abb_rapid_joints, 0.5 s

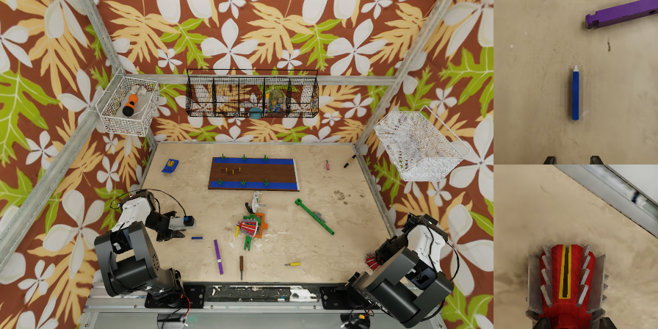R joints -50 70 43 -64 -1 97, 113 -432 65, -1 1 -100, -54 84 1, 32. L joints 24 84 49 -65 28 115, 203 308 65, 3 -49 -87, -100 -4 -1, 23. Camera -109 64 874, 63 0 -78, 0 -100 1
T_ROB_R: MoveAbsJ [-50.3,69.8,43.4,-64.4,-1.4,97.1], vmax, fine, tool0;
T_ROB_R: g_MoveTo 32.2;
T_ROB_L: MoveAbsJ [24.1,84.0,49.0,-65.5,27.9,114.7], vmax, fine, tool0;
T_ROB_L: g_MoveTo 23.3;

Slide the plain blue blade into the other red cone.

T_ROB_R: MoveAbsJ [-50.2,70.3,43.6,-63.2,-1.5,97.2], vmax, fine, tool0;
T_ROB_R: g_MoveTo 32.3;
T_ROB_L: MoveAbsJ [21.6,85.0,45.0,-59.7,28.3,112.1], vmax, fine, tool0;
T_ROB_L: g_MoveTo 24.1;
